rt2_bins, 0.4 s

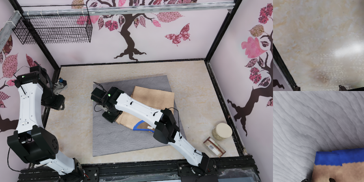R 262 112 119, 7 8 -99, 78 -63 0, 25. L 302 385 206, 8 2 -100, -35 -94 -4, 44. Camera -97 3 922, 54 -2 -84, -6 -100 -1

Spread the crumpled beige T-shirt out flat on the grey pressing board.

0 130 126 136 136 125 131 255 128 128 128 128 128 128 132
